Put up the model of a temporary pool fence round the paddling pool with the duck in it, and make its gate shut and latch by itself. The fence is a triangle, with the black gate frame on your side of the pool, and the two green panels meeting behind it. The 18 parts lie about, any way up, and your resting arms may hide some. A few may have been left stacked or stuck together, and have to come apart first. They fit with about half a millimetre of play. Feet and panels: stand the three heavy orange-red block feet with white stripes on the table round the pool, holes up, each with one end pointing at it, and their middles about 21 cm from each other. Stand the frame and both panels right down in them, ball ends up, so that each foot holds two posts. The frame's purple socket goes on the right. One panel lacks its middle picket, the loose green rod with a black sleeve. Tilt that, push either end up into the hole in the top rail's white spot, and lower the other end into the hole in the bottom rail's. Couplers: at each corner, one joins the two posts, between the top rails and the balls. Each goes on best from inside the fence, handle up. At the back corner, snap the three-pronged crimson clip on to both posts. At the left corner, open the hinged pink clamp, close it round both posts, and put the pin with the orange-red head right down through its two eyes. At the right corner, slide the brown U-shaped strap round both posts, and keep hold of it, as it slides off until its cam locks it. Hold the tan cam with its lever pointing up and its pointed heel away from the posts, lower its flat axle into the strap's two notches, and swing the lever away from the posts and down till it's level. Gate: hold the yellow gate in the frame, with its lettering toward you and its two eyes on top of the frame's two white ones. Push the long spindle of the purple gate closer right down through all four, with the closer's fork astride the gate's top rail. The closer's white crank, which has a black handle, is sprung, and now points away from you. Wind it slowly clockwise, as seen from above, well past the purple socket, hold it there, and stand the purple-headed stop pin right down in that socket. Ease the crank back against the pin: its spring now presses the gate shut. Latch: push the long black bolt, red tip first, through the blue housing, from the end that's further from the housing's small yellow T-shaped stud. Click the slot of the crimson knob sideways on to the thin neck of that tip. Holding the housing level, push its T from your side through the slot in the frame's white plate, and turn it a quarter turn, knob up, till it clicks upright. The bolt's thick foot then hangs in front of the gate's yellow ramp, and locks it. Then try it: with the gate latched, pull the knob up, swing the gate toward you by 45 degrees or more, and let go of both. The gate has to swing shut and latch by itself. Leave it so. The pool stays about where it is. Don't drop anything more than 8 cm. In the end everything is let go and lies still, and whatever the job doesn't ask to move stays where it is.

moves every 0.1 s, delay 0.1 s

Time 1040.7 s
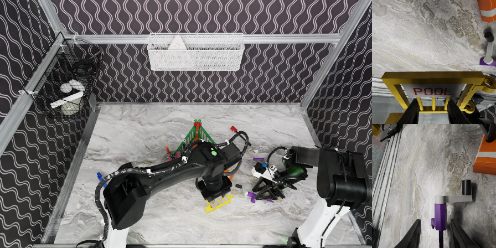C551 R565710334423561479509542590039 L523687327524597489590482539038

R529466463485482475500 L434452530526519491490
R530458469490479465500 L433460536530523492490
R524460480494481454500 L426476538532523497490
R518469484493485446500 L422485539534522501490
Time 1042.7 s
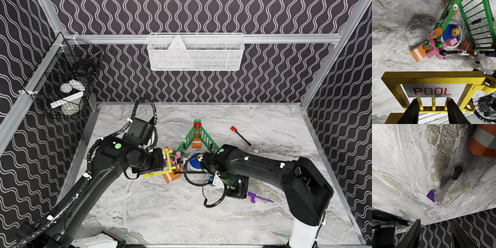C551 R553703334549587503528482594039 L477671345532590530594466500037

R501504505503499499500
R501502504
R501502502
hold
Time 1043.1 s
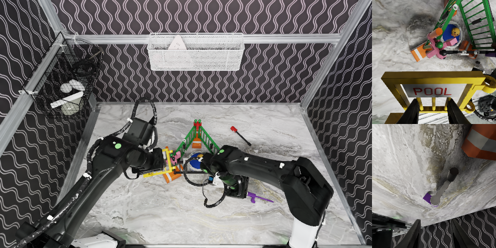C551 R553704335549587506527479594039 L477671345532590530594466500037

hold
hold
hold
R501511503501499501496
R502522507503497503500
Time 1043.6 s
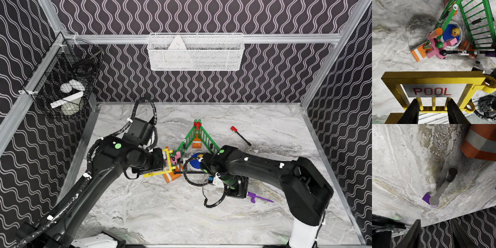C551 R553705335549587506527478594038 L477671345532590530594466500037

R504526507503497502500
R504522508503498502500
R506516506501499501500
R509513501499500500500
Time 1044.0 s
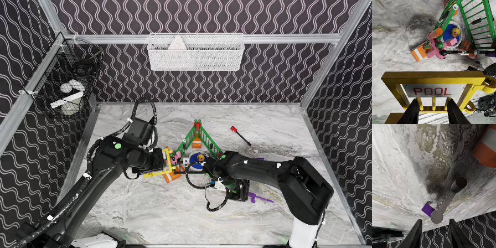C551 R556711336549587508526477594036 L477671345532590530594466500037

R508509500
R503504500
R499502502
hold
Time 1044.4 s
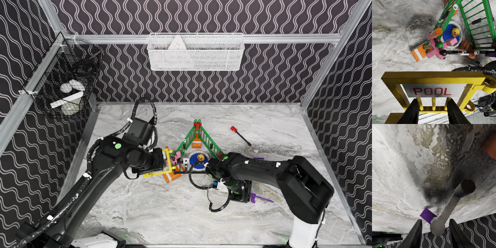C551 R558714335550586507526478594036 L477671345532590530594466500037

hold
R500500500500499500472
R500500500500499500472
R500500500500499500486
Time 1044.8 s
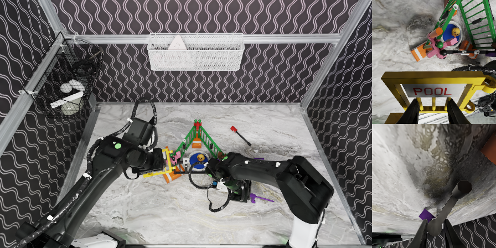C551 R558714336550586507526477594019 L477671345532590530594466500037

R499502499499500501491
R498502499499500501491
R498502499499500501491
R498502499
R498502499
R498502499
R498502499
R498502499
R498502499
R498502499
R498502499
R498502499
R498502499
R498502499
R498502499
R498502499
R504490493496500498490
R509479487493500495490
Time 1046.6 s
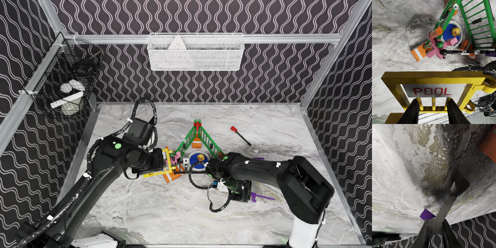C551 R558714336551586508525477594017 L477671345532590530594466500037

R509467486493500495490
R507456488494500496490
R504450490496502499490
R503446488496503501490
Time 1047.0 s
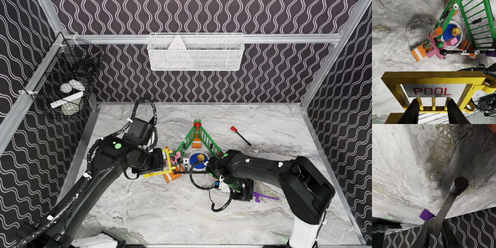C551 R560707334554584504524480595017 L477671345532590530594466500037

R491446493503508512490
R479446498509513524490
R461445506517519537490 L486501508504492507490
R449444511520522545490 L471502516508485515490
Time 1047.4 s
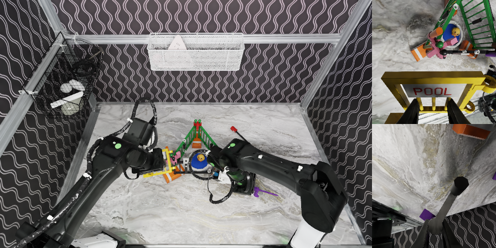C551 R554691335538592508535478591017 L476671345531590531595467501037

R435444516519522550490 L470506518512482525490
R424444522518520553490 L476508517515482533490
R414436527517516557490 L493505515522484535490
R409427531516513559490 L502500518528485535490
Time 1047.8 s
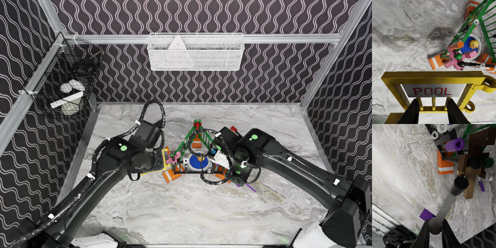C551 R537677341498597522560484578016 L473674348503590544599493509037

R414413536520506560490 L522492520537486525490
R420400539524500560490 L540484523544488515490
R454419540524500548490 L554496521544490506490
R482437541523502538490 L559508519542490500490
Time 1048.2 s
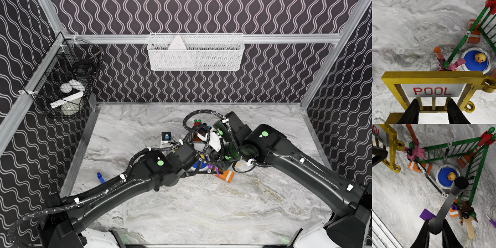C551 R516660351455581539567502574016 L487675350484570570599510512037

R506468535517504525490 L554519514539489495490
R512490525512504516490 L551521511538489491490
R504499511508501510490 L546524502536492489490
R498501503506499508490 L544527496534495488490
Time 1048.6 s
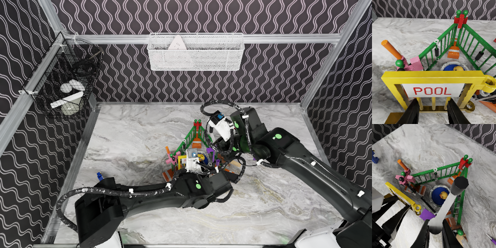C551 R523662360450572549573505568016 L506687351482546587598504518037

R494493499505497507490 L534533490526499493490
R493492500504498506490 L526536489519502497490
R493493500502498505490 L510522501513501499490
R494491501503498504490 L499509511510499500490
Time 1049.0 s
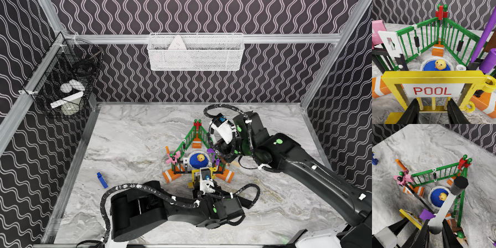C551 R523662360448569549572505569016 L515700347487532594599499515037

R495489502503499504490 L493498516507497501490
R494489502503499504490 L490496519506496503490
R494489502503499504490 L486499516505496506490
R495489502503499504490 L484502512504496507490
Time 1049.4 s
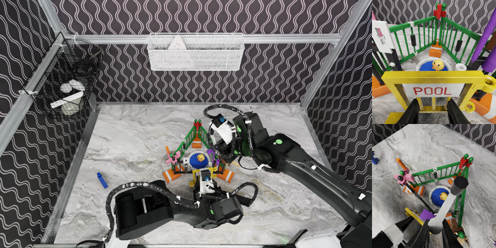C551 R523663359447569549572506569016 L515702351487529595599496515037

R496490502503499504490 L487501507503497507490
R497491501502500503490 L490500504503497506490
R499493501 L491500503503498505490
R500495500 L492500503503498505490
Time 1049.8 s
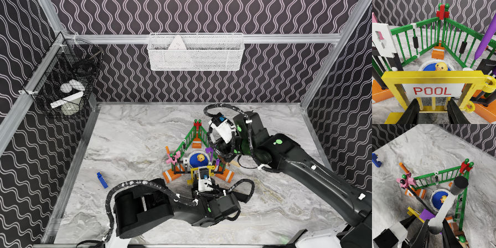C551 R522661360445567550571506570016 L514702352486528595599497515037

R500495500 L492500503503498505490
R500496499 L492499503503497505490
R500496499 L492500502502497504490
R500496500 L494501501501498503490
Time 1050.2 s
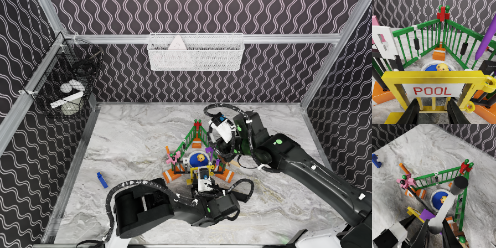C551 R522661360445567550571506570016 L513702352485527595599499516037

R500497500 L496501500
R500498500 L498501500
hold
hold
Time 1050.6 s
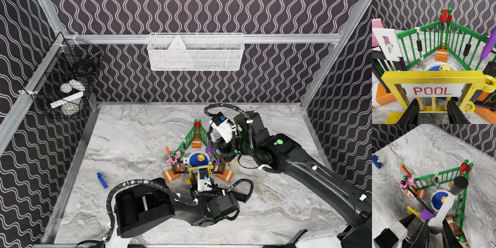C551 R522661360445566550571507570016 L512702353483525595599501517037

hold
hold
hold
hold
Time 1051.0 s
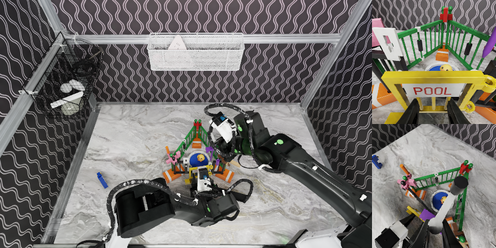C551 R521660360444566550571507570016 L511702353483525595598502517038

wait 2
R500501500501502498490 L502500504
R501502500501504497490 L504501508
R500503501501504497490 L503501511
R501503502500505497490 L504500511
R501503503500505497490 L505499510
R499504502500504497490 L504500509
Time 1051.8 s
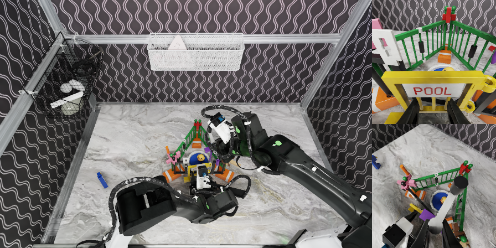C551 R521660360447566553573505568016 L510703356481525595598502519038

R500507502500503497490 L504501505
R502512502499502497490 L504504503498502499490
R503514502498502497490 L506505501498502499490
R503516501498502497490 L506506500498502499490
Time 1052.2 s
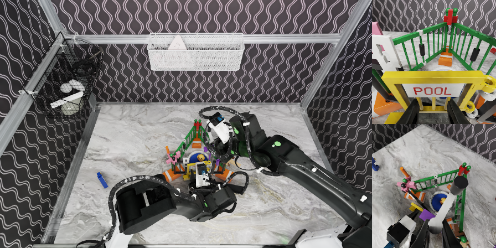C551 R520659359448566554574503567016 L510703358480524595598502520038

R503516501498502497490 L506504500498503498490
R503516501497501497490 L506501501498503498490
R503515501497501497490 L506502501498503498490
R502515500498501497490 L506501500498502498490
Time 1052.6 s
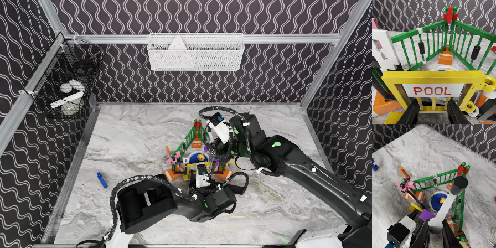C551 R520659360448566555574503567016 L510704358480524595598503520038

R502515500498501497490 L506501500498502498490
R502515500498501498490 L505501500499502498490
R502513500498501498490 L505501500499502498490
R501509501 L504501500
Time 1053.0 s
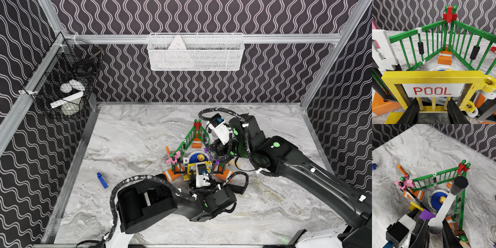C551 R521662359450567554575503566016 L510704358481525595598501519038

R500504502 L502501499
R500503502
R500504501
R500503501
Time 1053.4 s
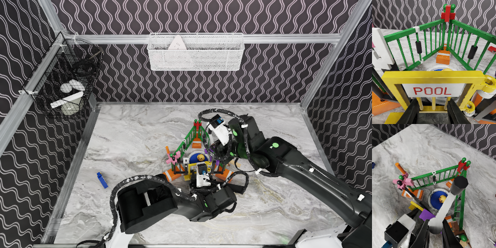C551 R521662360450568554575503566016 L511704358482525595598501518038

R500502500
hold
hold
hold
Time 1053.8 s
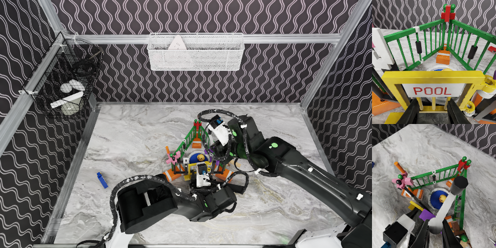C551 R521663360450568554575503566016 L511704358482525595598501518038

R501499501 L501500499
R502498501500501499490 L501499499499501501490
R501497502 L502498499
R501496502 L502497499500501500490
R501497502 L502498499
R501496501 L501499499
R501496500 L501500499
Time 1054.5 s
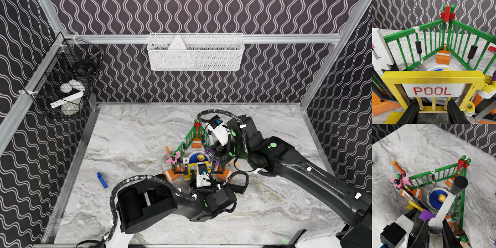C551 R521664360451569554576502565016 L511704358482525595598501518038

R501497500
R501497500
R501497500
R501497500
R501497500
R501497500
R501497500
R501497500
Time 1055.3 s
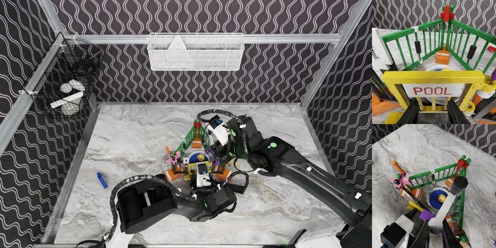C551 R521664360451569554576502565016 L511704358483525595598501518038

R501497500
R501497500
R501498500
R500498500
R500498500
R500498500
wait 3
R500501500 L500501499
R500503501501500501490
R500506501
R500509501
R500511501
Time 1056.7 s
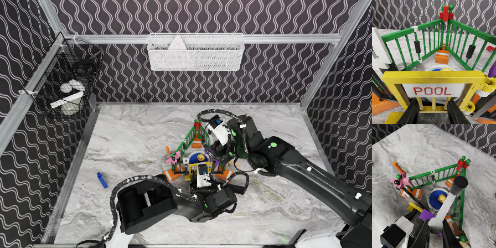C551 R521664360451568554576502565016 L511704357483525595598501517038

R500511502502500502490
R499512503503500502490
R499514504503500502490
R499518504503500502490
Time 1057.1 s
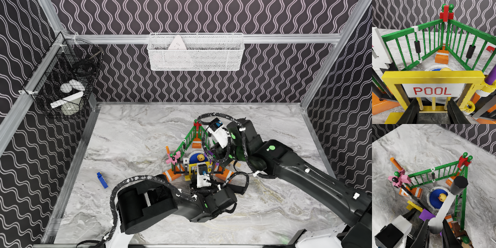C551 R521668360451568554576502565016 L511704357483525595598500518038

R499521504
R499523503502500501490
R500522503
R500519503
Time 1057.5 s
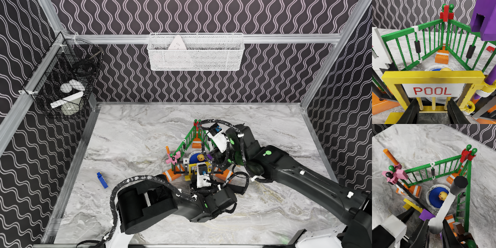C551 R521674360451568554576502565016 L511704357483525595598500518038

R500518503
R500517503
R500517502500500500490
R500515502
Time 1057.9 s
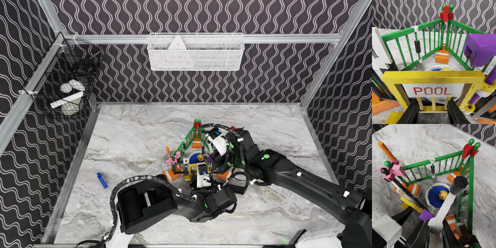C551 R521678360451568555576502566016 L511704357483525595598500518038

R500515502
R501517501
R501519501499500499490
R501520500498500498490
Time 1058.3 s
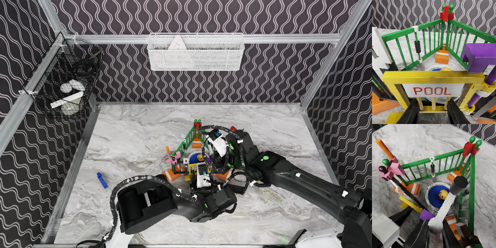C551 R521679360450567555575502566016 L511704357483525595598500518038

R502521499498500498490
R502519499498500498490
R502517499
R502515500498500498490
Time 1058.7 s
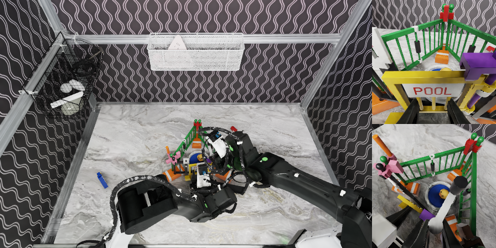C551 R521681360450567555575502566016 L511704357483525595598500518038

R502515500498500498490
R502515500498500498490
R502513499
R502509499
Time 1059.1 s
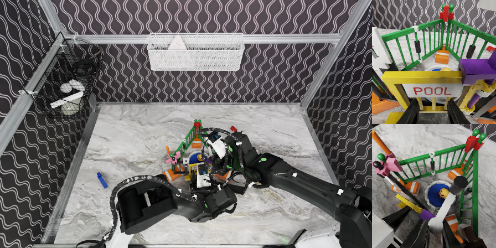C551 R521683360451568554575503566016 L511704357483525595598500518038

R502506499
R502506499
R502506499
R502506499
R502506499
R502506499
R502506499
R502506499
R502506499
R502506499
R502503500499501499514 L500500500500500501514
R501501501500501500514 L500500500500500501507
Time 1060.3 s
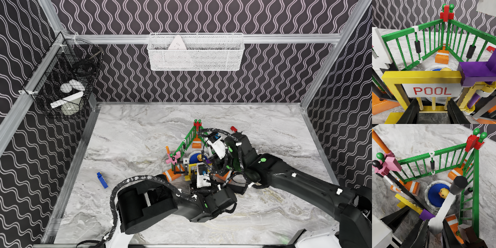C551 R521683360451568554575502566017 L511704357483525595598501518039

R501500500500500500511
R498494500 L501497500
R497493500 L502496501
R497493499 L502496501
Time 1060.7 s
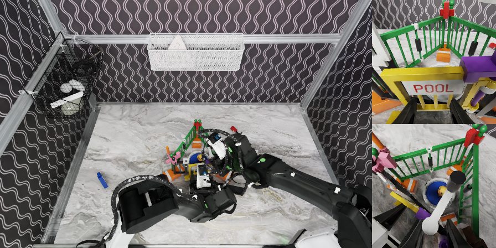C551 R522685360452569554576502565029 L511705357482526595598504518044

R497493499 L502496501
R497493499 L502496501
R497493499 L502496501
R498493500 L501496501
R498493500 L501497500
R498494500 L501497500
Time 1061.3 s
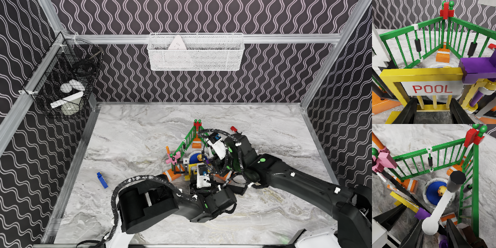C551 R522685360452569554576502565029 L511705357482526595598503518044

R498494500 L500497500
R499494501 L500497500
R499494501 L500497500
R499494501 L500497500
R499495501 L500498500
R500496501 L500498500
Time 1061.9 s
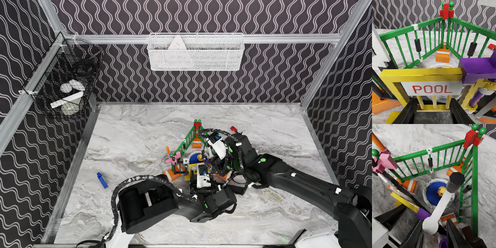C551 R522684360451568555576502565029 L511705357482526595598503518044

R500498501 L500498500
L500498500
L500498500
hold
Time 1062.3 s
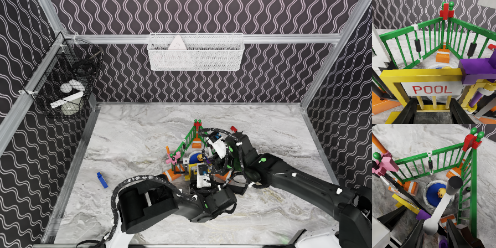C551 R522683360451568555576502565029 L511705357482526595598502518044

hold
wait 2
R508501489496500497509 L496501494499499502500
R516502479493500494509 L492502489499498504500
R519497466494490491505 L493500484499498504500
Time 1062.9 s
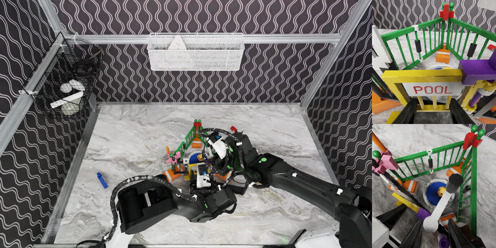C551 R523683359452569554576502565035 L511704357482526595598502518044

R518494457495481489500 L495497483499498503500
R521492477496473486500 L497494484
R524493500496468483500 L498493485
R537494533498469482500 L497493486
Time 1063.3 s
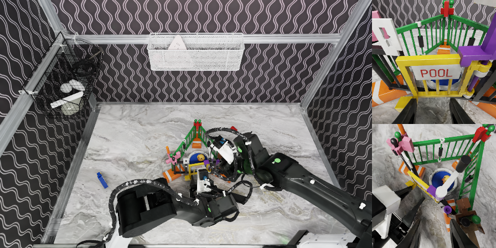C551 R530676354451575545563495578037 L511704351482527595598504518044

R544500547500469481500 L496494486501498503500
R553520540497468482500 L496494487501499503500
R556535529494467483500 L496494487501499503500
R557549511489465487500 L496493487501499503500
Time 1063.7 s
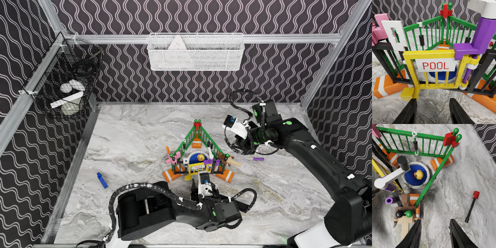C551 R548675374457582537543482589037 L512703347482527595598503517044

R556555502486465491500 L497492488502498502500
R556554493487465497500 L497492488502498503500
R556551489488465502500 L496494488501498503500
R562551501493475505500 L495497487500499504500
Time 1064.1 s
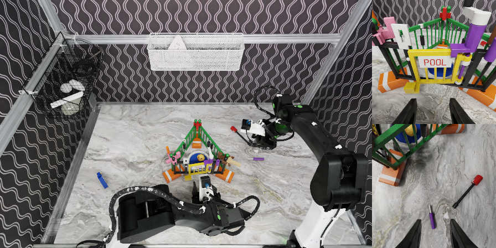C551 R571690380459589518516488598037 L513700343483527595598500518044

R567553515498485507500 L494501486499499505500
R536553501495490508500 L490492493498496499500
R502551482489491508500 L487483500497493493500
R479533476489491508500 L474465510496488484500
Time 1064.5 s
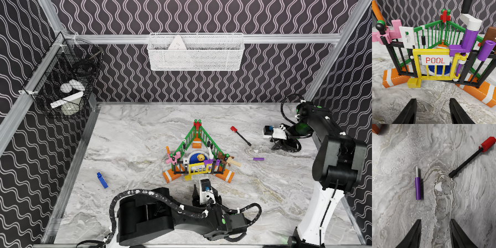C551 R591705384456589512508490599037 L513697340483528594598496519044

R476521480491493507500 L465450516495485477500
R485514485492497506500 L456446520490486477500
R490513485492499506500 L455452519485490481500
R490513485492499506500 L452469521479497492500
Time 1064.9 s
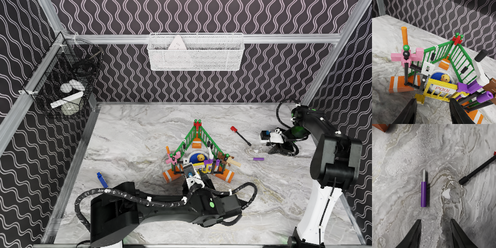C551 R587707383454588509503491600037 L502677346480538590589468533044

R490513485492500506500 L449483524475504502500
R492512486492500505500 L451505525472514515500
R494508490494500503500 L458521524470523523500
R496503494496500502500 L469530521471532527500
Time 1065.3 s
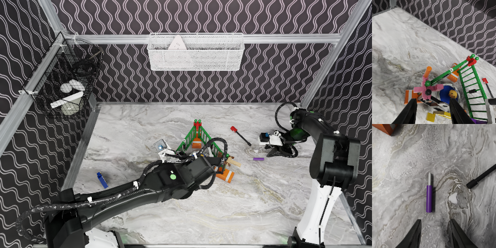C551 R586710380450587504503496600037 L482670356479555581589476539044

R498500496 L475528521474537526500
R498500497 L474521518480538523500
L472513518485538521500
L468509514490528517500
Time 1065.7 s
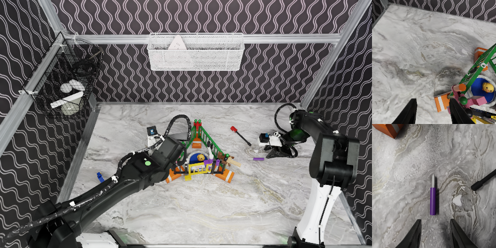C551 R585710379449586503503498600037 L470676362483567573598502521044

L465507511494519514500
L480507506496513509500
L494506503497510504500
L506504503498508501500
